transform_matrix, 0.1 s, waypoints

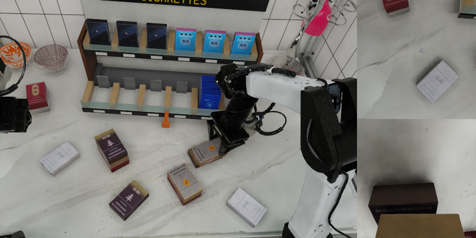R 293 -161 54, -15 24 -96, -92 -38 5, 49. L 270 327 219, 49 0 -87, 0 -100 0, 75. Camera -120 3 742, 59 -7 -80, -5 -100 5
right matrix: 0.354 -0.923 -0.153 0.293 -0.894 -0.382 0.236 -0.161 -0.276 0.053 -0.960 0.054; gripper: 0.049
left matrix: 0.869 -0.003 0.494 0.270 -0.005 -1.000 0.002 0.327 0.494 -0.004 -0.869 0.219; gripper: 0.075

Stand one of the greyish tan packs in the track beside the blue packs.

right matrix: 0.479 -0.877 -0.038 0.296 -0.878 -0.478 -0.027 -0.160 0.006 0.046 -0.999 0.117; gripper: 0.038
left matrix: 0.870 0.002 0.493 0.269 0.001 -1.000 0.002 0.327 0.493 -0.001 -0.870 0.219; gripper: 0.076
